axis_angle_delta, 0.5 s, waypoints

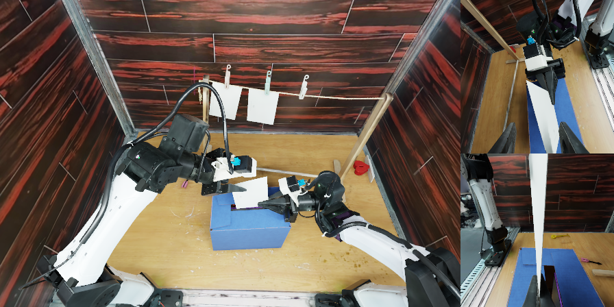R 224 -29 261, -6 100 -4, 100 6 -4, 2. L 217 35 395, 16 -80 -58, -95 5 -32, 46. Camera -101 53 893, 63 2 -78, 3 -100 0

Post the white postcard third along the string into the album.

right position: 0.0 0.0 0.0; gripper: 0.0
left position: 0.4 -2.3 -0.5; rotation: -0.22 0.82 0.54 22.6; gripper: 4.7
